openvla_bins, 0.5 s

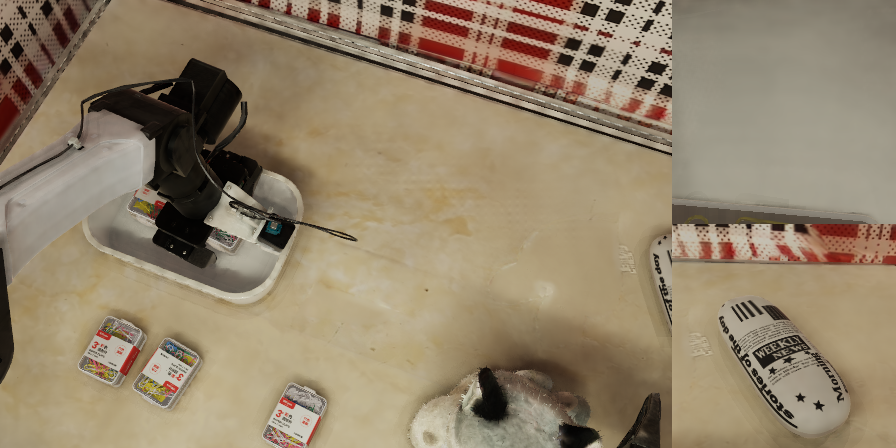R 352 195 651, 39 -73 57, 92 33 -21, 90. L -135 0 839, 18 37 91, -47 85 -25, 85. Camera 787, -1 -41 -91

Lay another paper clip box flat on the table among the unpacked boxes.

128 128 128 128 128 128 255 126 133 131 123 127 131 140
